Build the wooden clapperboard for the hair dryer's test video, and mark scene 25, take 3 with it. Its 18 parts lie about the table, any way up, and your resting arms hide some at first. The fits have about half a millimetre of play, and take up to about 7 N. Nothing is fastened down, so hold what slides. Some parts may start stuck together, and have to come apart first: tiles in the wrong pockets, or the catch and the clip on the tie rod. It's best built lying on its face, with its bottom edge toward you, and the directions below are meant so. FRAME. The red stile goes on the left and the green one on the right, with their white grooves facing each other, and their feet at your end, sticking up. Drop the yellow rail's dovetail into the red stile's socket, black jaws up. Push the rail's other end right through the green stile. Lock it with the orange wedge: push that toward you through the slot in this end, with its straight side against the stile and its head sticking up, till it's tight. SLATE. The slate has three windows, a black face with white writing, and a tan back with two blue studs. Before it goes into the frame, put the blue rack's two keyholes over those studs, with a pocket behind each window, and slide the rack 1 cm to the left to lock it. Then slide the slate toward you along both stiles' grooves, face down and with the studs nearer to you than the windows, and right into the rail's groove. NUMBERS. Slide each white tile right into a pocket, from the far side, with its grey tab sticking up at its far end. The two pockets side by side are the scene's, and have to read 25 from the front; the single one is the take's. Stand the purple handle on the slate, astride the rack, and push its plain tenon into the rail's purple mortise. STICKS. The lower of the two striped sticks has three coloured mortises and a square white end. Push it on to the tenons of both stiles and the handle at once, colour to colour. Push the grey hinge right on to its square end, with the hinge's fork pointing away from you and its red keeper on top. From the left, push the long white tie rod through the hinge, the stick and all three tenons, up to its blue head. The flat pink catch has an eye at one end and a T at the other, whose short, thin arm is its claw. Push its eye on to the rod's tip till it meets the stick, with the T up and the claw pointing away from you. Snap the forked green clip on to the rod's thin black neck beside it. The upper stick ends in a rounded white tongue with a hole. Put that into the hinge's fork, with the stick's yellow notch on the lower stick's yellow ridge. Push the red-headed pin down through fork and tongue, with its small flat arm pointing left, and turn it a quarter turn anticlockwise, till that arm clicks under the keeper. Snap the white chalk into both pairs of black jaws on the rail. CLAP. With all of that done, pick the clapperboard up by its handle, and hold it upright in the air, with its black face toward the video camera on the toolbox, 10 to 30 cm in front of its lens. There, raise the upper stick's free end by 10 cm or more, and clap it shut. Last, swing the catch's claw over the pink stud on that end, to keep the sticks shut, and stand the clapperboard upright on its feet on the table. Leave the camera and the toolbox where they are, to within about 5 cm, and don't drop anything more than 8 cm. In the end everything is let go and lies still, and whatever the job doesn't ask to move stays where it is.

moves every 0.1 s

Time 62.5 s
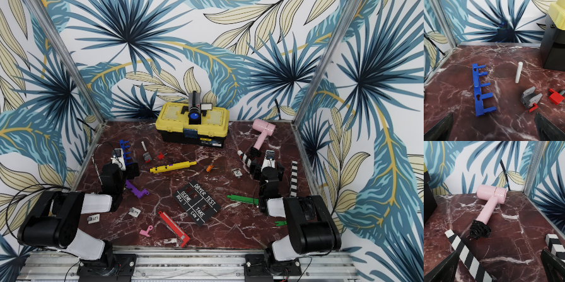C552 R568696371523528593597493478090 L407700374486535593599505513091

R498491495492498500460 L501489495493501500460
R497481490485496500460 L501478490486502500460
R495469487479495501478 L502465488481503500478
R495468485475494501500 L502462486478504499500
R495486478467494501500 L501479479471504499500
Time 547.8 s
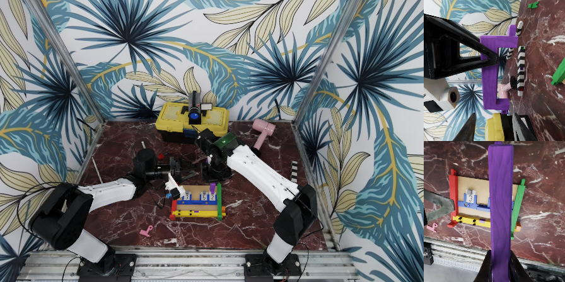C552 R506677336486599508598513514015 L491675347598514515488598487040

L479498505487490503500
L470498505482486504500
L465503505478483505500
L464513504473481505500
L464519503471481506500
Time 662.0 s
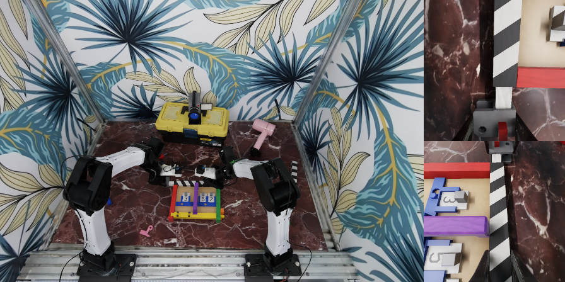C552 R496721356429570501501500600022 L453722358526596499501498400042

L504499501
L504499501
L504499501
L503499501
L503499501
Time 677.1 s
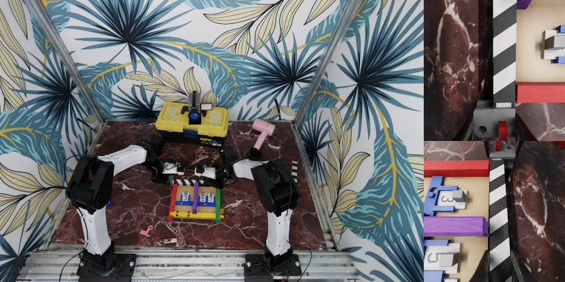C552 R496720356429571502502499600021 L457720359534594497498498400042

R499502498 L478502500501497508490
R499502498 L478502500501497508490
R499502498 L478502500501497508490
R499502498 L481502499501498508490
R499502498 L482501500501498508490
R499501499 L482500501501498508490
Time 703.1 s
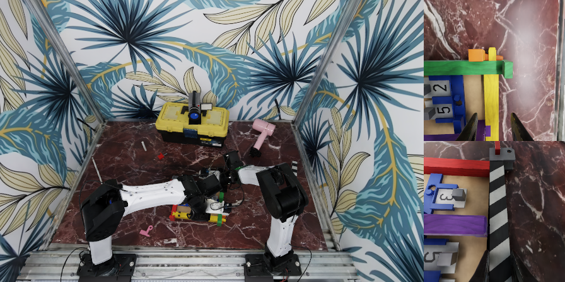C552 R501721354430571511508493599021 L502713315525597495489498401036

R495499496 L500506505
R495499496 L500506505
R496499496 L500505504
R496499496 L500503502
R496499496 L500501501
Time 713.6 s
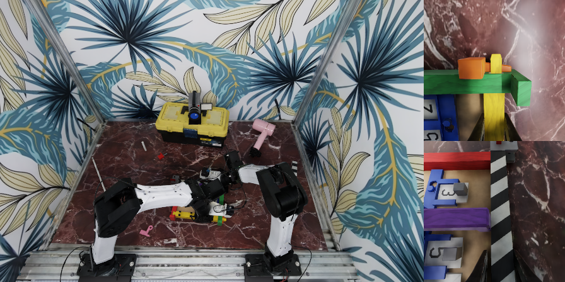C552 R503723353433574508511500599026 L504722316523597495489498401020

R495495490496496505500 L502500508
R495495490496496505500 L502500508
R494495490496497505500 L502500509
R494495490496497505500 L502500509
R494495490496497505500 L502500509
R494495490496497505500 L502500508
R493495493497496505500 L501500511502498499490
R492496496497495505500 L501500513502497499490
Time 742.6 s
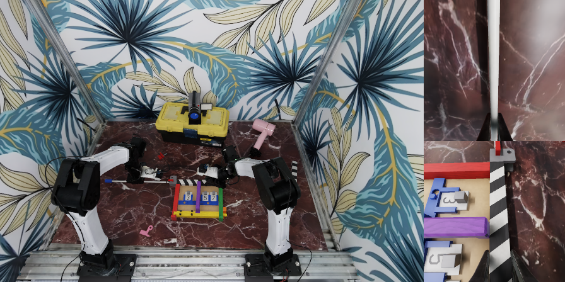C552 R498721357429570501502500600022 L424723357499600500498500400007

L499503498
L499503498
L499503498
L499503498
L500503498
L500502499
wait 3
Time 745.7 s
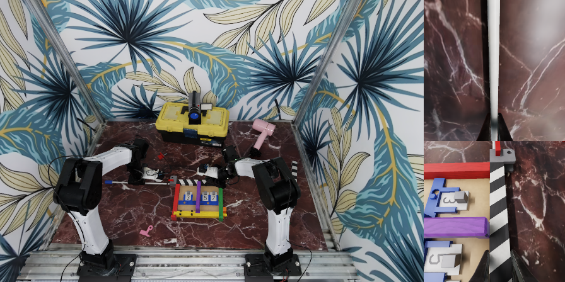C552 R498721357429570501502500600022 L425724356495600498499498400007

L509498502
L508499502501500497495
L508499502501500497495
L508499502501500497495
L508499502501501497495
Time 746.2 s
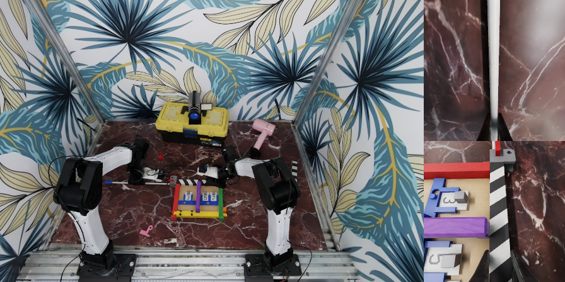C552 R498721357429570501502500600022 L425724356495600498500498400007

L508499502501501497495
L508500502501501497495
L508500502501501497495
L508500502501501497495
L508500502501501497495
L508500502501501497495
L505500502501501497495
L502500503501501496495
L500500503501501496495
L497500503501501496495
L497500503501501496495
L498500502501501496495
L497500502501501497495
L497500502501500497495
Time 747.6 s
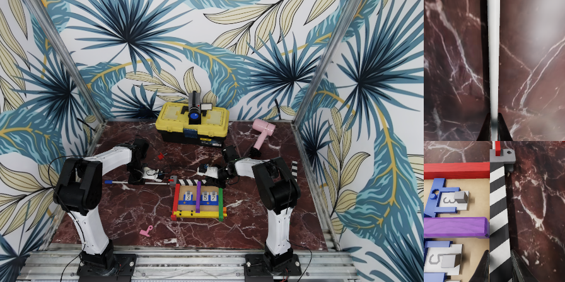C552 R498721357429570501502500600022 L425724356495600498499498400007

L497500501
L497500501
L498500501
L498500500
L498500500
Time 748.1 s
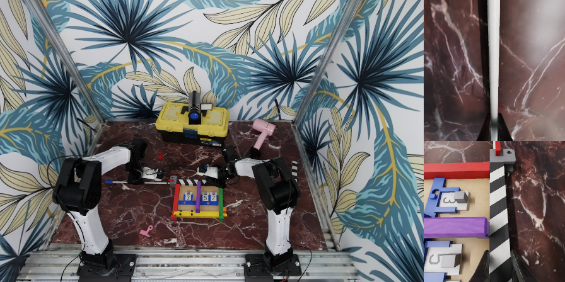C552 R498721357429570501502500600022 L425724357499600499499499400007

L498500499
L498499500
L498499500
L498499500
L498499499
L500499500
L501498500
L503498500
L505498500
L507497500
L508497499
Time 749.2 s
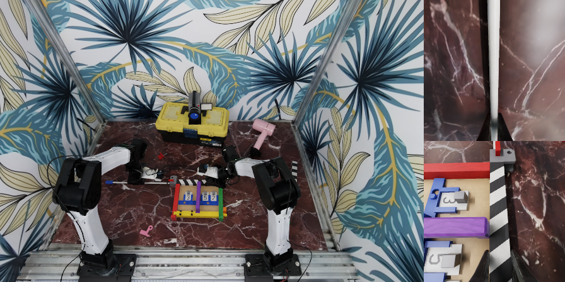C552 R498721357429570501502500600022 L425724357499600499499499400007

L508497500
L508497500
L508497500
L508497500
L508497500
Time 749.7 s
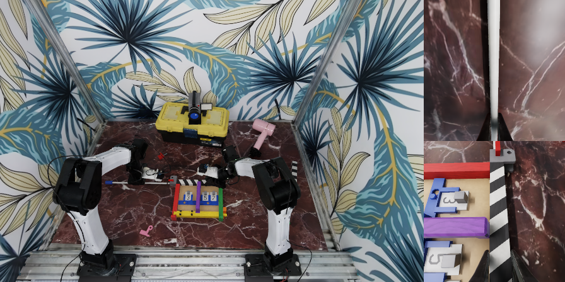C552 R498721357429570501502500600022 L425724357497600499500499400007

L508497500
L508498501
L508498501
L508498501
L508498501
L508498501
L508498501
L508498501
L505498501
L502498501
L500497501
L497497501
L497497501
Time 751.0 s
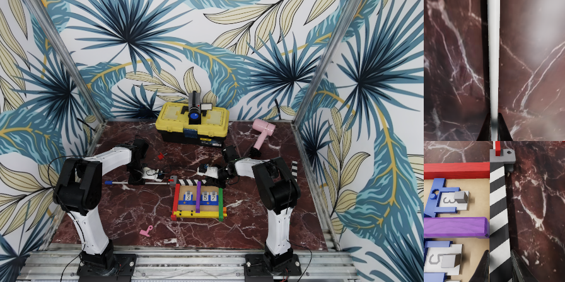C552 R498721357429570501502500600022 L425724356496600499500499400007

L497497501
L498497501
L498497501
L498497501
L498497502
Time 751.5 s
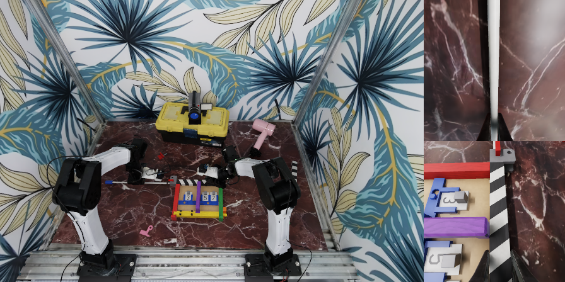C552 R498721357429570501502500600022 L425724357498600499499499400007

L498498501
L498499501
L493500501500500504495
L493501501500500504495
L493501501500500504495
L494500501500500504495
L495500501500500503495
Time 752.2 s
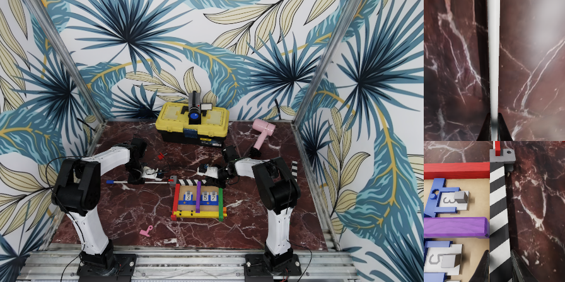C552 R498721357429570501502500600022 L425723357500600500498500400007

L496501500
L497502498
L498502498
L499502498
L499502498
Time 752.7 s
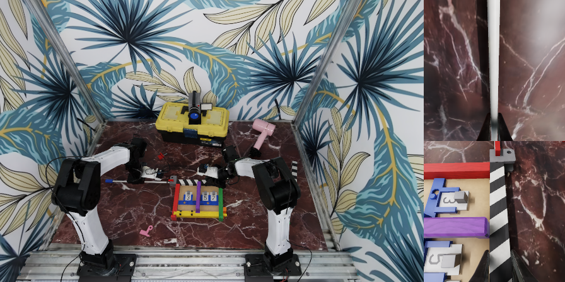C552 R498721357429570501502500600022 L425723357499600500498500400007

L500502498
L500502498
L500502497
L499502498
L500502498
L500502498
L500502497
L500502498
L500502498
L500502498
L500502498
L500502499
L500501500
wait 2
L502501500
L504500500
L505500500
L506500500
L507500500
L508500500
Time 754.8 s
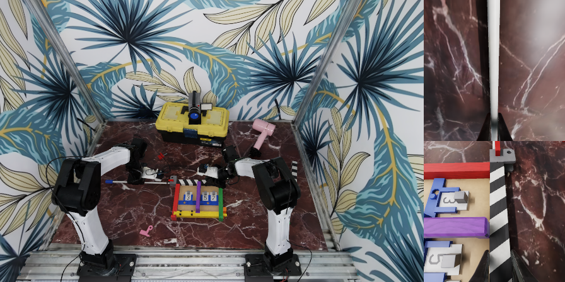C552 R498721357429570501502500600022 L425723357498600500498500400006

L507500500
L507500500
L506500501
L506500501
L506500501
L506500501
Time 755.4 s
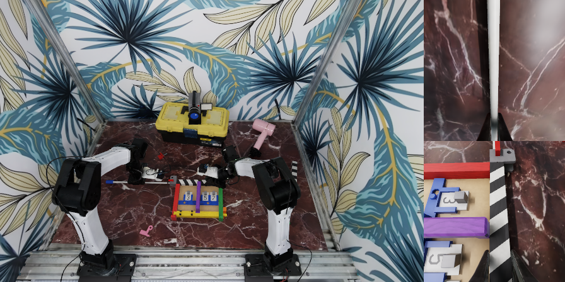C552 R498721357429570501502500600022 L425723357499600500498500400006

L505500501
L503500501
hold
hold
hold
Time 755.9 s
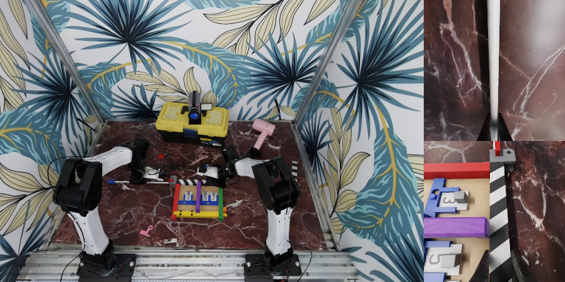C552 R498721357429570501502500600022 L427723357499600500498500400007

L498500500
L497500500
L497500500
L494501500500499502495
L492502500
L490503500
L489503499500500503495
L490503499
L490503499
L490503499
L490503499
L491503499
L491503499
L491503499
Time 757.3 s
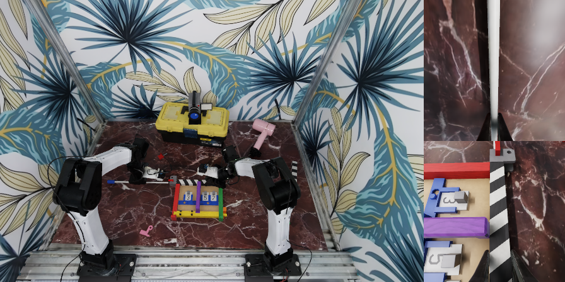C552 R498721357429570501502500600022 L426723357500600499498499400007

L493503499
L495503499
L498502499
L498502499
L498502499
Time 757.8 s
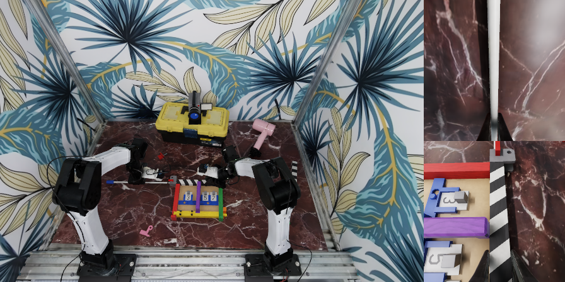C552 R498721357429570501502500600022 L425724357499600500499500400007

L498501498
L498501499
L498500499
L498500499
hold
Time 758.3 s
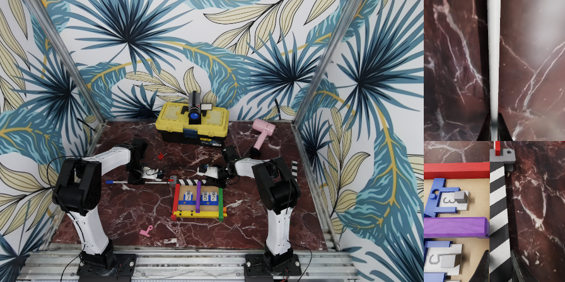C552 R498721357429570501502500600022 L424724357496600500499500400007

hold
L505498500
L507497501500500496495
L507497501500500496495
L503496501500500496495
L499494501
L496493502500500498495
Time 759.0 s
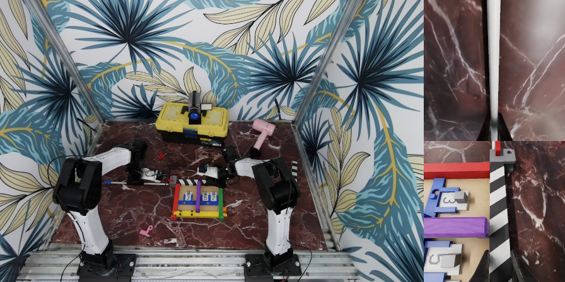C552 R498721357429570501502500600022 L422725356493600499498499400007

L495492502
L496492504
L501493505
L506494506503501499495
L507495507503501498495
L508496506503500498495
L510497507503500498495
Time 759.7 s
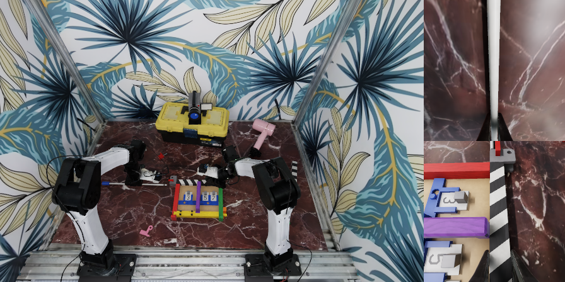C552 R498721357429570501502500600022 L421725355493600497499497400007

L510497507503500498495
L509497507503500498495
L507497507503500498495
L506497507503499498495
L505497507503499498495
L505497507503499498495
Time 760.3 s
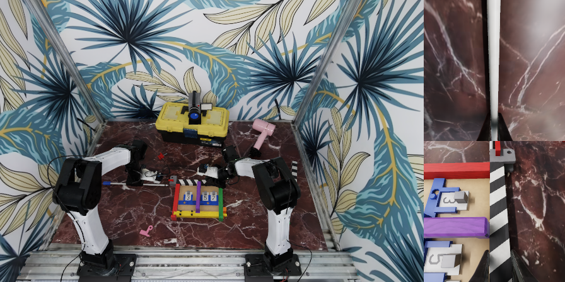C552 R498721357429570501502500600022 L422725355493600497498497400006

L505497507503499498495
L505497507503499498495
L504497506
L503498504
L502498502
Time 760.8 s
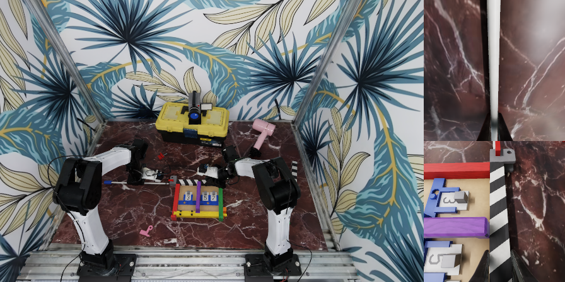C552 R498721357429570501502500600022 L423725357494600499499499400007

L501499501
hold
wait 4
L502499500
L505498500
L506498500
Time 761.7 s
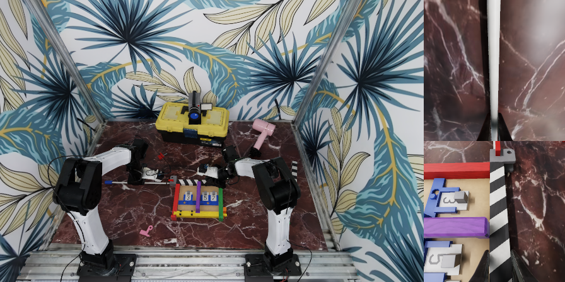C552 R498721357429570501502500600022 L424724357495600500499500400006

L508499500
L508499499
L509500499
L508500499
L508501499
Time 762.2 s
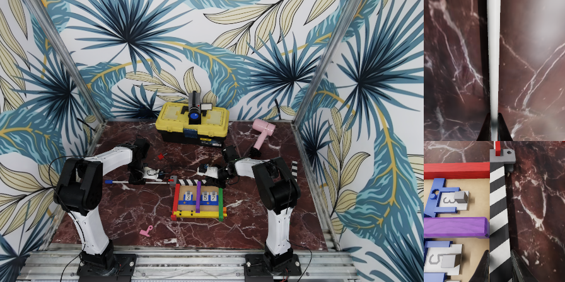C552 R498721357429570501502500600022 L424724357493600500499500400007

L508501499
L508501500
L508501500
L508501500
L508501500
L508502499
L508502499
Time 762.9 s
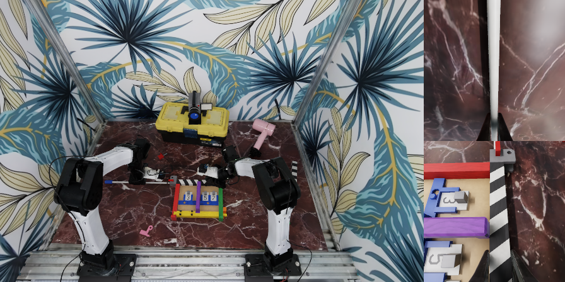C552 R498721357429570501502500600022 L424724357492600500500500400007

L507502499
L507502499
L507502499
L507502499
L507502499
L507502499
L507502499
L507502499
L507502499
L504502500499502498495
L501502501499502497495
L499502501499502497495
L496502501499502497495
L496501501499501497495
L497501501499501497495
L497501501
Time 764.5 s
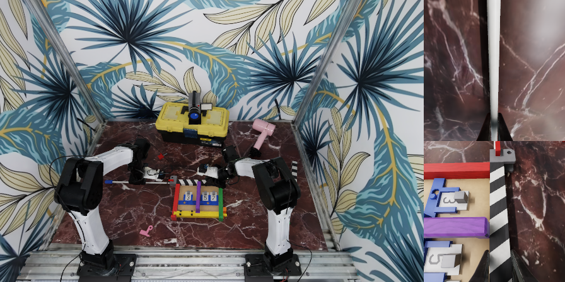C552 R498721357429570501502500600022 L424724357492600499500499400007

L496501501
L497501501
L497501500
L497500500
L497499500
L497499500
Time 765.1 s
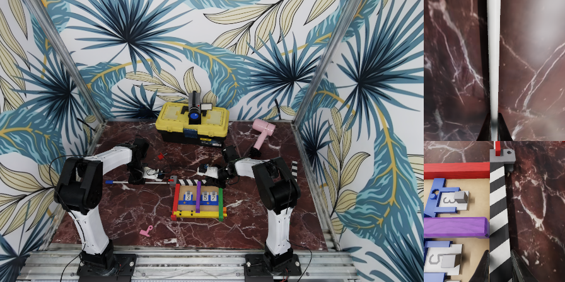C552 R498721357429570501502500600022 L424724357495600499499499400007

L497499500
L497499500
L497499500
L497499501
L497499501
L497499501
L498499500
L498499500
L498499500
L498499500
L498499500
L498499500
L498499500
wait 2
L500499500
L502499500
L503499500
L504499500
L506498500
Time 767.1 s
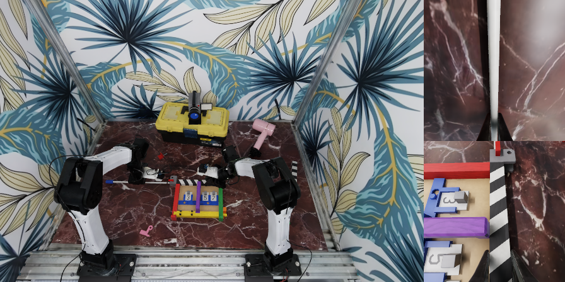C552 R498721357429570501502500600022 L425724357495600499498499400007

L508498500
L508499500
L507500500
L507500500
L508501500
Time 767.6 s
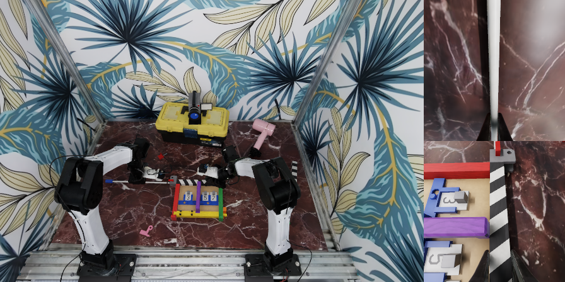C552 R498721357429570501502500600022 L424724357494600499498499400007

L508501500
L507501500
L507501499
L507501500
L507501500
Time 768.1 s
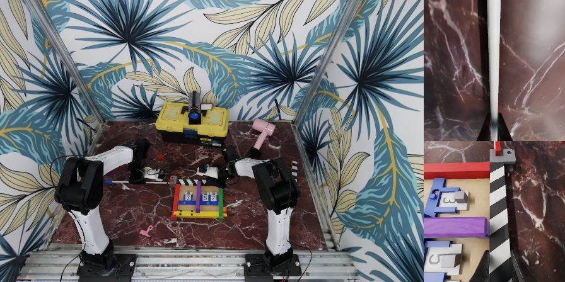C552 R498721357429570501502500600022 L424723357492600499500499400007

L506501500
L506501500
L506501500
L506501500
L506501500
L506501500
L506501500
L503501499
L500502499
L498502498
L497502498
L497502497
L497502497
L497502497
L497502497
L497502497
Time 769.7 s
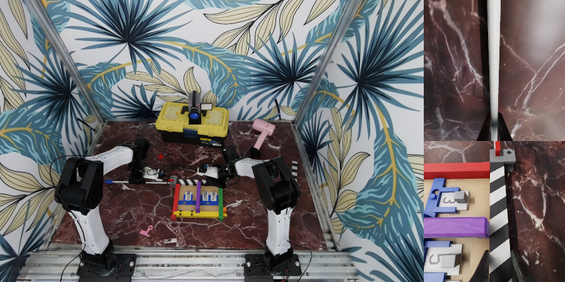C552 R498721357429570501502500600022 L424724357493600499500499400007

L497501497
L497500497
L497499497
L498498498
L498498498
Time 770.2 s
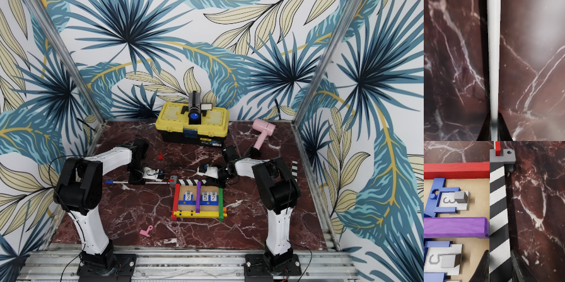C552 R498721357429570501502500600022 L425725357495600500499500400007

L498498498
L498498498
L498499498
L498499498
L498500498
L498500499
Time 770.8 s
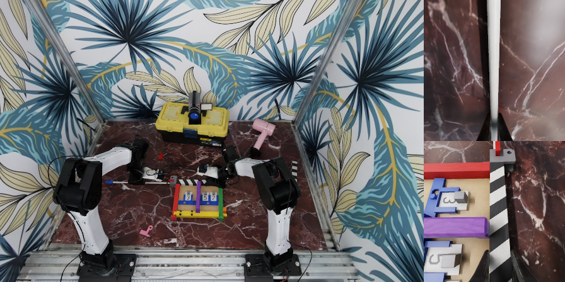C552 R498721357429570501502500600022 L425724357496600500499500400007

L498500499
L498500500
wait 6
L501500501
L502499501
L503499501
L505499501
L507499501
L508499501
L508499501
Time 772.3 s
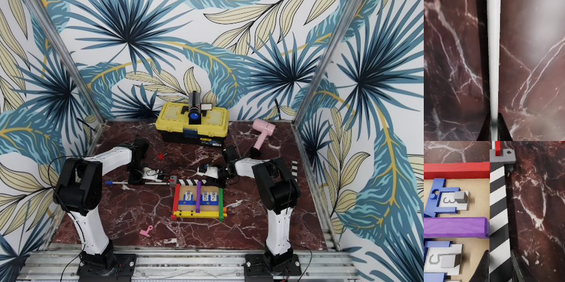C552 R498721357429570501502500600022 L424724356495600499499498400006

L508500501
L508500501
L508500502
L508500502
L507500502
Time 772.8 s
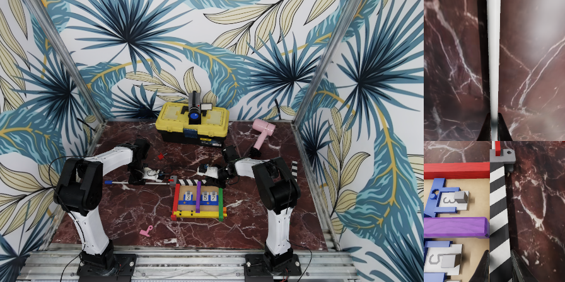C552 R498721357429570501502500600022 L424723356493600499499499400006

L507501502
L507501502
L507501502
L507501501
L507501501
L507501501
L507501501
L507501501
L507501501
L504501502
L501500502
L501500502
L498499503
L495498503501501497495
L495498503501501497495
L495498503501501497495
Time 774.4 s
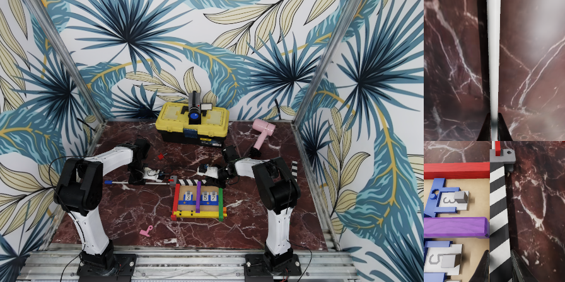C552 R498721357429570501502500600022 L424723356492600499499499400006

L496498503
L495498502
L495498502
L495498502
L496498502
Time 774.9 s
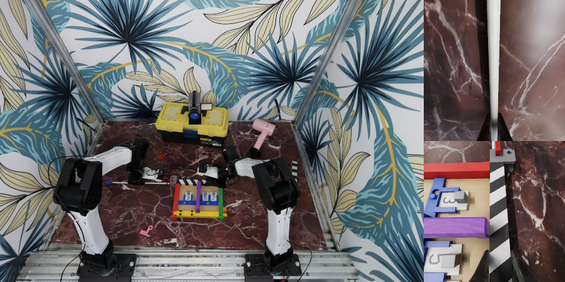C552 R498721357429570501502500600022 L425723356496600499498498400007

L496498502
L494498501
L492499500500499504495
L493499500500500504495
L494499500500500504495
L494499500500500503495
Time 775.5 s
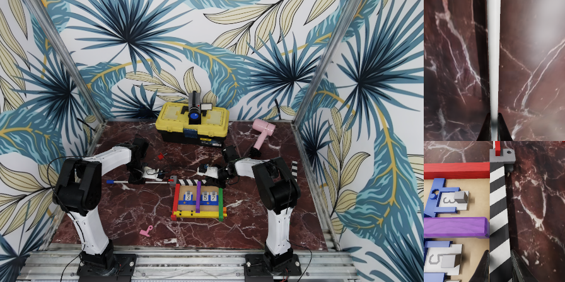C552 R498721357429570501502500600022 L425723357497600500498500400007

L495499499500499503495
L496500499
L496501499
L498501498
L499501498
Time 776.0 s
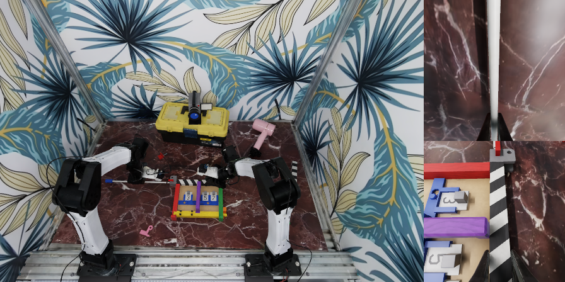C552 R498721357429570501502500600022 L424723357495600500497500400007

L499501499
hold
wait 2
L502501500
L504501500
L506501500
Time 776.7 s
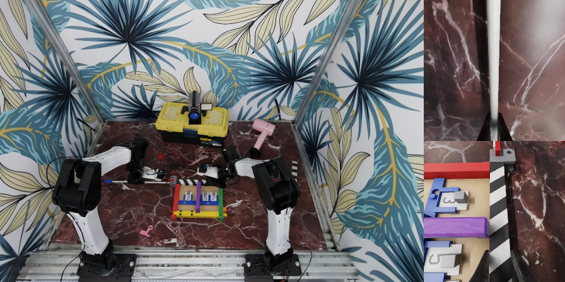C552 R498721357429570501502500600022 L424723357495600500498500400007

L507501500
L507501500
L508502500
L507502499
L505502500
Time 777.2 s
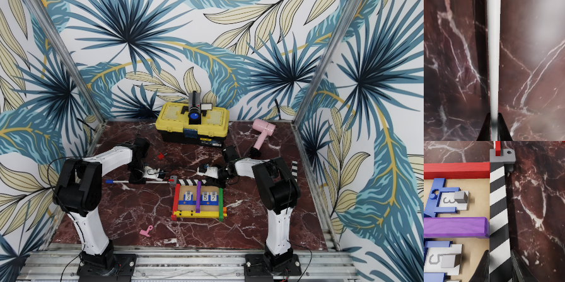C552 R498721357429570501502500600022 L426722357495600500499500400007

L503502500
L503502500
L503502500
L503502500
L503502500
L503502500
L502502500
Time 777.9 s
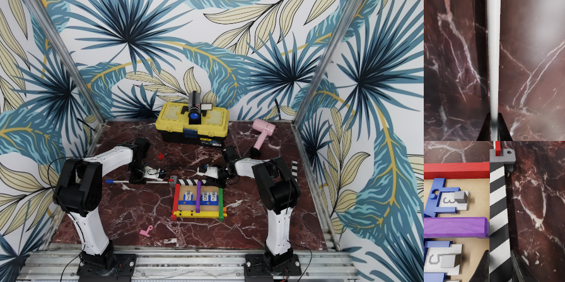C552 R498721357429570501502500600022 L426722357494600500499500400007

L502502500
L502502500
L502502500
L501502500
L501502500
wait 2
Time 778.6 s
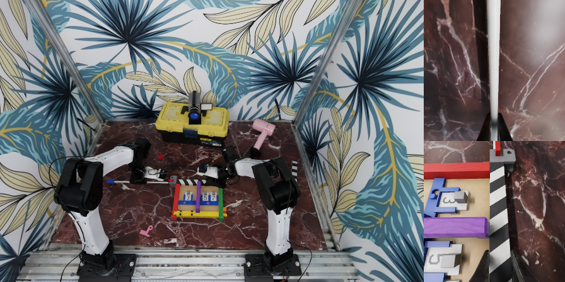C552 R498721357429570501502500600022 L427723357495600500499499400007

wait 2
L497502500500500501495
L495504500
L495504500
L493506499
L492507499
L492507498
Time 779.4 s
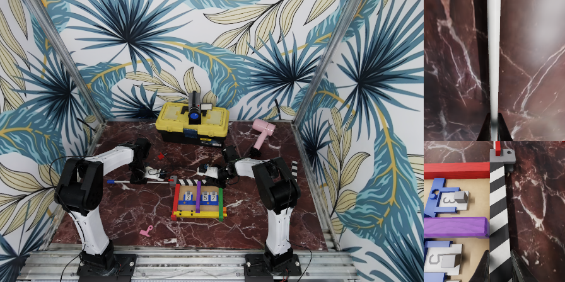C552 R498721357429570501502500600022 L427723357496600500498500400007

L492507497
L492506497
L492506497499500503495
L492506497499500503495
L492506496499500503495
L492506496
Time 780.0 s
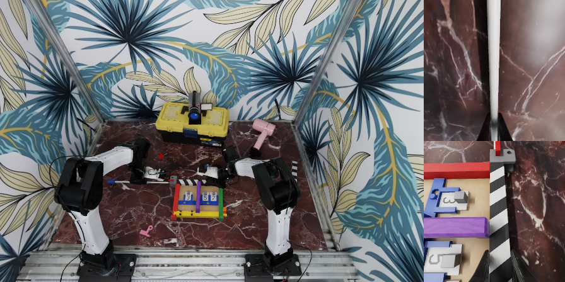C552 R498721357429570501502500600022 L427724357497600500498500400007

L493505496499500503495
L493504497499500504495
L493504497499500504495
L493504497499500504495
L493504497499500504495
L493504497499500504495
L493504497499500504495
L493504497499500504495
L493504496499500504495
L494504497499500504495
L494504497499500504495
L491504497499499504495
L488504497499499505495
L488504497499499505495
L488504497499499505495
L488504497499499505495
L491504497499500505495
